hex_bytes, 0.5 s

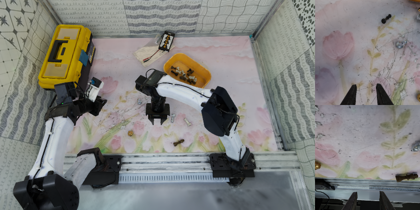R -13 756 208, -5 90 -44, 100 4 -1, 30. L -265 707 299, 32 78 55, 87 -1 -49, 27. Camera 838, -1 93 36, 100 2 0

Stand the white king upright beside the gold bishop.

86CAA97F56B985E531A75800800800800800800AE2
